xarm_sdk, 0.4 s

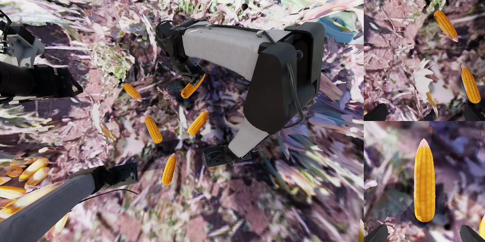R 367 -145 263, 27 -37 -89, -78 -63 3, 78. L 268 260 402, 33 -1 -94, -1 -100 1, 82. Camera 48 -14 715, 24 -11 -96, -18 -98 7
right.set_servo_cartesian([366.8, -145.3, 263.1, 178.3, -27.4, -50.2])
right.set_gripper_position(723)
left.set_servo_cartesian([267.8, 260.2, 401.5, 179.7, -19.2, -0.4])
left.set_gripper_position(759)

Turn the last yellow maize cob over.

right.set_servo_cartesian([367.3, -144.1, 270.2, 179.1, -27.6, -50.5])
right.set_gripper_position(728)
left.set_servo_cartesian([267.6, 260.2, 401.4, 179.7, -19.2, -0.4])
left.set_gripper_position(766)
